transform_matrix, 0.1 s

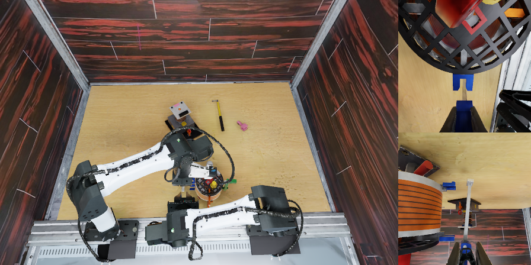R 96 27 138, 76 0 -65, -1 100 0, 17. L 149 28 156, -2 0 -100, -100 3 2, 17. Camera -108 -8 936, 50 -3 -86, -3 -100 1
right matrix: -0.653 -0.005 0.757 0.096 -0.004 1.000 0.003 0.027 -0.757 -0.001 -0.653 0.138; gripper: 0.017
left matrix: -0.032 -0.999 -0.021 0.149 -0.999 0.032 -0.002 0.028 0.003 0.021 -1.000 0.156; gripper: 0.017

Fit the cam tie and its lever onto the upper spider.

right matrix: -0.654 -0.004 0.757 0.096 -0.003 1.000 0.003 0.027 -0.757 0.000 -0.654 0.138; gripper: 0.018
left matrix: -0.047 -0.999 -0.006 0.151 -0.999 0.047 -0.003 0.022 0.003 0.006 -1.000 0.156; gripper: 0.000
